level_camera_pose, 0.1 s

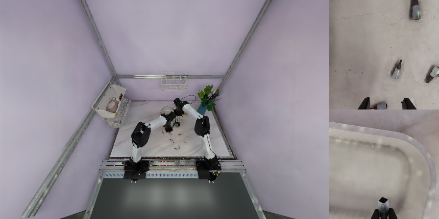R 147 829 601, -5 96 26, 99 1 14, 10. L 52 848 426, 19 98 6, 19 2 -98, 37. Camera 919, 0 77 63, 100 0 0
R537707400495596526599501514010 L513712356519598506519502402037

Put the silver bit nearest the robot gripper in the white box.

R536713403499596529600499506000 L515716353520598498493499400038
